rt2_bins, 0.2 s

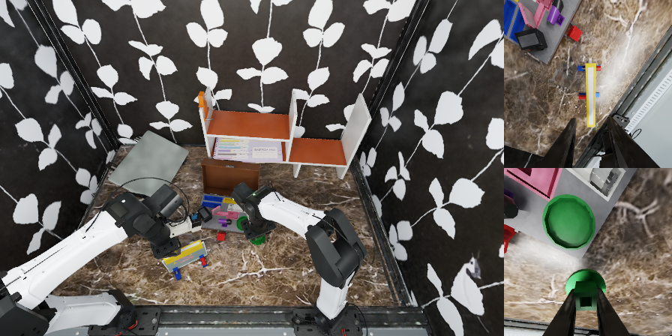R 256 -94 60, 7 -1 -100, 40 -92 4, 26. L 168 156 164, 8 -17 -98, -89 -46 0, 44. Camera -131 -64 882, 65 -1 -76, 0 -100 2

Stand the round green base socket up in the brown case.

0 142 138 127 128 131 143 255 128 128 128 128 128 128 138
